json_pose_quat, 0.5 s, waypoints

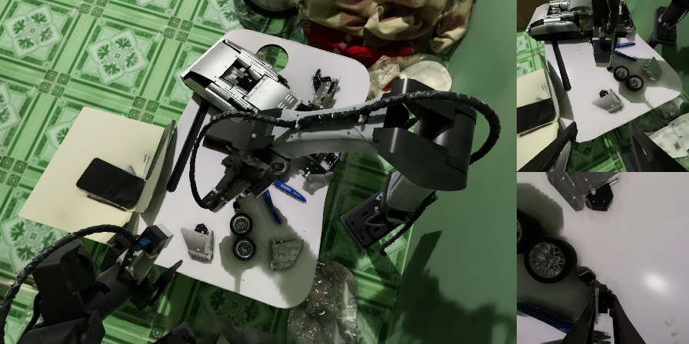R 212 -48 14, -7 34 -94, 98 20 0, 22. L 167 138 131, 18 -65 -74, -97 -26 0, 68. Camera 59 5 799, 20 -13 -97, -54 -84 0
{"right": {"position": [0.212, -0.048, 0.014], "rotation": [0.137, -0.624, -0.762, -0.109], "gripper": 0.022}, "left": {"position": [0.167, 0.138, 0.131], "rotation": [0.220, 0.739, -0.568, 0.289], "gripper": 0.068}}

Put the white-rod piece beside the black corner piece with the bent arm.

{"right": {"position": [0.211, -0.050, 0.046], "rotation": [0.138, -0.624, -0.762, -0.106], "gripper": 0.000}, "left": {"position": [0.168, 0.137, 0.131], "rotation": [0.221, 0.754, -0.555, 0.271], "gripper": 0.067}}
